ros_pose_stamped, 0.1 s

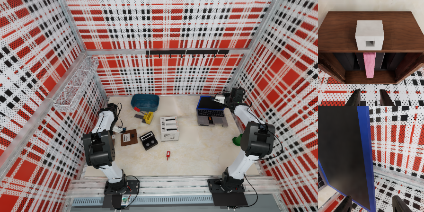R 531 -396 199, 83 -8 -56, 55 -10 83, 51. L 289 443 122, -5 50 -86, -99 -12 -2, 24. Camera -138 87 896, 65 -1 -76, -1 -100 0
right_pose: {position: {x: 0.5315, y: -0.3958, z: 0.1990}, orientation: {x: 0.666, y: 0.579, z: 0.323, w: 0.341}}
right_gripper: {position: 0.0507}
left_pose: {position: {x: 0.2889, y: 0.4430, z: 0.1223}, orientation: {x: -0.725, y: 0.637, z: 0.191, w: 0.179}}
left_gripper: {position: 0.0238}

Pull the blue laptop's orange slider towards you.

right_pose: {position: {x: 0.5103, y: -0.3885, z: 0.1728}, orientation: {x: 0.760, y: 0.494, z: 0.334, w: 0.256}}
right_gripper: {position: 0.0497}
left_pose: {position: {x: 0.2890, y: 0.4429, z: 0.1225}, orientation: {x: -0.725, y: 0.637, z: 0.191, w: 0.179}}
left_gripper: {position: 0.0226}
